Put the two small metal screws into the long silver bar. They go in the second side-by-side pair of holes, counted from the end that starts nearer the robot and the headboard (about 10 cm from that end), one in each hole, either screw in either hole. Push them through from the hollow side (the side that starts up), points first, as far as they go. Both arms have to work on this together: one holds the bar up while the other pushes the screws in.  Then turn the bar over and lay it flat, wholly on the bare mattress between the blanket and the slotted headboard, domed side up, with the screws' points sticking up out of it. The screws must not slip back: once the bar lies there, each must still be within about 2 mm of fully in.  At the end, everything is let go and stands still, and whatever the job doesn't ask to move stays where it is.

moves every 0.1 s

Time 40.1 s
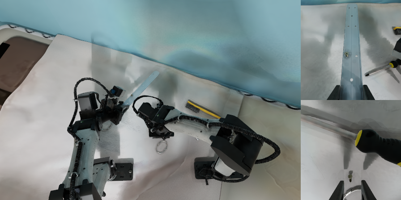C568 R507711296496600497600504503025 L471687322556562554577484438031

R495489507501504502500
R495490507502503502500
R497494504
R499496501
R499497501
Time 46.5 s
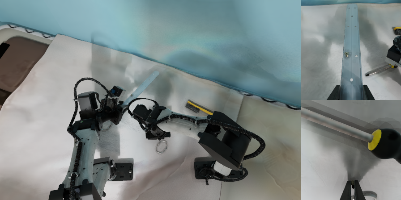C568 R505715295502600495600499506005 L471687322556562554577485438031

R503503499
R503496500505498502496
R503488500510495505496
R501474505519490510496
R497459512526486515496
R485442529532484521496
R479433540535483523496
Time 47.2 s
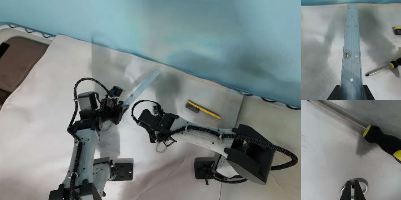C568 R506704295490599514597507521005 L471687322556562554577485438031

R478430546536483522496
R479429548536483521496
R479427549536483520496
R480424551537484521496
R476423552538484523496
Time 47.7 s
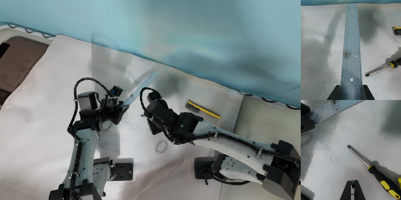C568 R499682309463583542587515547005 L471687322556562554577485438031

R473420551539483524496
R464435551539482525496
R455449549539481526496
R448468545537481526496
R444479543535482525496
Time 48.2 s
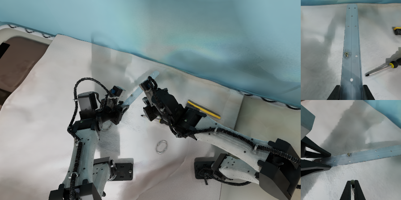C568 R488675325441558556573510568005 L471687322556562554577485438031

R455480533528486522496
R467473524523489520496
R480467516518493517496
R488473511513496513496
R495484507508498508496
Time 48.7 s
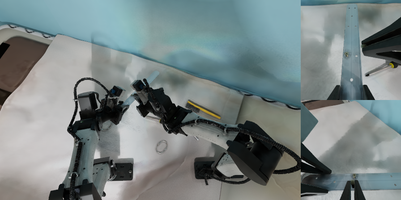C568 R479679331431546556565506576005 L471687322556562554577485438031

R498491505505499506496
R499491505504499506496
R499490505504499506496
R498486505505499507496
R498483506506499507496
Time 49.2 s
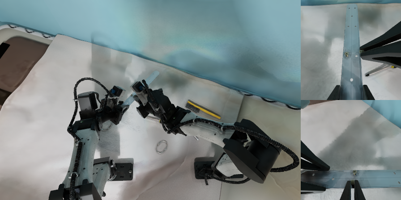C568 R479683330431548555564505576005 L471687322556562554577485438031

R499482506506500507496
R498482506506500508496
R498482506506500508496
R498482506506500508496
R498480507505500508496
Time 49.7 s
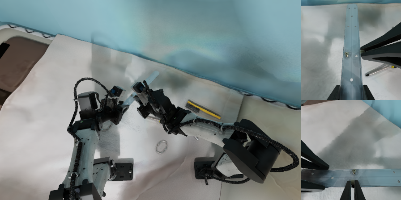C568 R480683331431547555564505576005 L471687322556562554577485438031

R497480506505500507496
R496483504504499506496
R497486502504499504496
R498490501503499503496
R500493501
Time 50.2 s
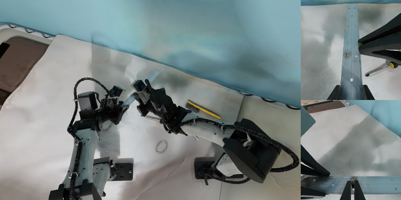C568 R478679332428542556564506577005 L471687322556562554577485438031

R500495500
R501497500
R501497499
R501497499
hold
hold
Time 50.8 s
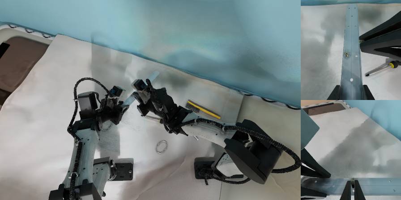C568 R479678332428540556563505577005 L471687322556562554577485438031

R500502500
R500503500
R500502500
R500502500
R500502500
R500502500
R500502500
R501505500498501502496
R501507500498502504496
R502509500497502507496
R501509501497503509496
R499506502498502509496
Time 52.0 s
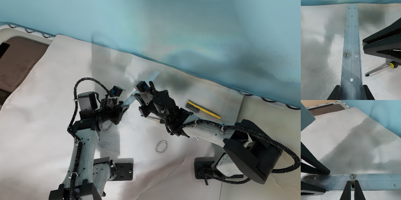C568 R480680331427538557564509576005 L471687322556562554577485438031

R497507502498502508496
R497509503498502507496
R497509503498501506496
R498509502498501504496
R498506502498501503496
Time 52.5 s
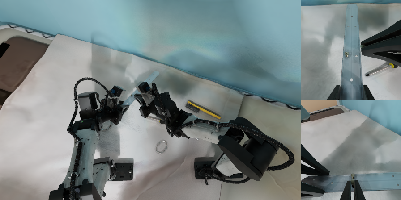C568 R480681332426535558564513575005 L471687322556562554577485438031

R498506502498501503496
R498507501
R498507501
R499507501
R499503500
